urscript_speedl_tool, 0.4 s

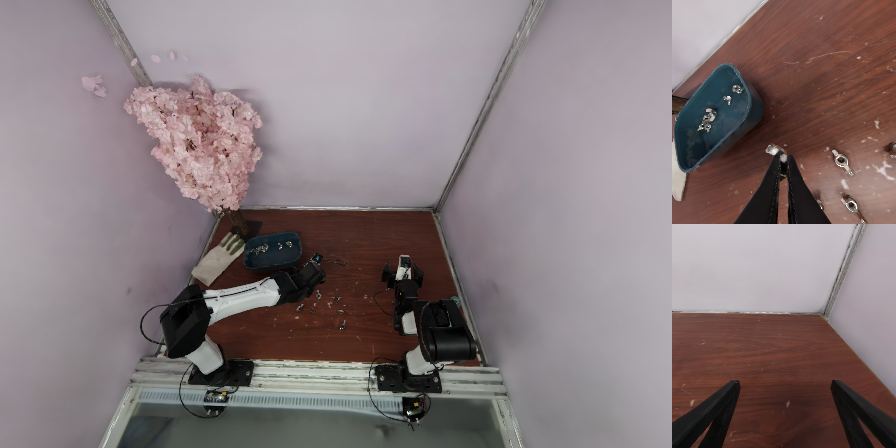R 245 820 456, 16 22 96, 99 -7 -15, 93. L -130 821 414, -1 75 66, 83 37 -41, 8. Camera 930, -1 77 63, 100 1 0

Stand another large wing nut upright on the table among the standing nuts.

speedl(in_tool([0.000, 0.000, 0.000, 0.00, 0.00, 0.00]), a=5) # right
rq_move(2) # right
speedl(in_tool([-0.033, 0.112, -0.021, 0.02, 0.13, 0.58]), a=5) # left
rq_move(255) # left
